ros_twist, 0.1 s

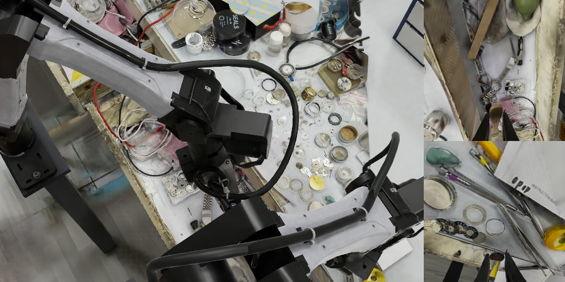R 343 -276 30, -2 0 -100, 35 -94 0, 16. L 266 -51 38, 8 -9 -99, -97 20 -10, 13. Camera 83 -305 823, 25 36 -90, 83 -56 0

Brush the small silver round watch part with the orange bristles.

right_twist: {linear: {x: -0.001, y: -0.001, z: 0.003}, angular: {x: 0.00, y: 0.00, z: 0.00}}
right_gripper: {position: 0.012}
left_twist: {linear: {x: -0.012, y: -0.035, z: -0.092}, angular: {x: -0.14, y: -0.08, z: -0.32}}
left_gripper: {position: 0.007}
